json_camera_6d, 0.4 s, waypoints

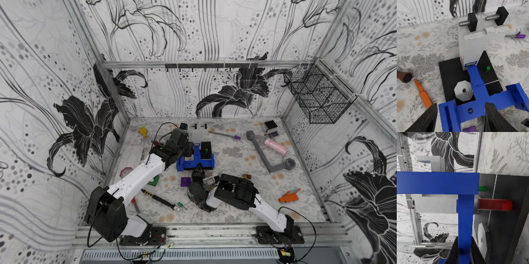R 8 189 933, 10 -76 64, 4 65 76, 12. L -69 68 842, 19 -8 98, 97 19 -17, 57. Camera 895, -1 -64 -77
{"right": {"position": [0.008, 0.189, 0.933], "rotation": [0.994, 0.054, -0.095, 0.037, 0.649, 0.760], "gripper": 0.012}, "left": {"position": [-0.069, 0.068, 0.842], "rotation": [0.176, -0.978, -0.112, 0.966, 0.193, -0.170], "gripper": 0.057}}

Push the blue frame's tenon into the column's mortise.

{"right": {"position": [0.009, 0.187, 0.931], "rotation": [0.994, 0.075, -0.077, 0.010, 0.643, 0.766], "gripper": 0.000}, "left": {"position": [-0.068, 0.068, 0.841], "rotation": [0.179, -0.978, -0.108, 0.964, 0.196, -0.178], "gripper": 0.058}}
